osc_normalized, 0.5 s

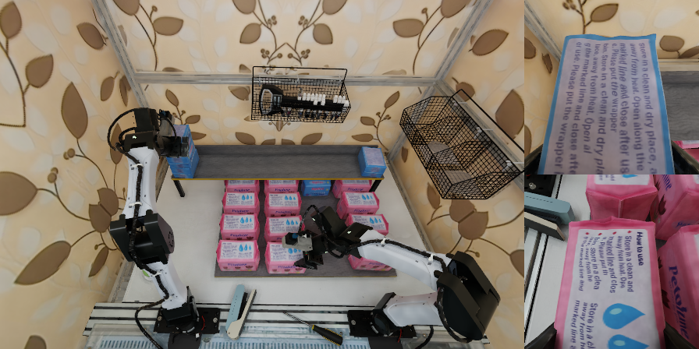R 182 -36 97, -1 68 -74, 100 1 -1, 69. L 491 393 299, 71 0 -71, -1 -100 -1, 92. Camera -123 69 882, 64 1 -77, 1 -100 0

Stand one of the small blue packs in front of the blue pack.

[0.002, -0.002, -0.024, 0.000, 0.000, 0.000, -1.00, 0.000, 0.000, 0.000, 0.003, 0.000, -0.004, 0.34]
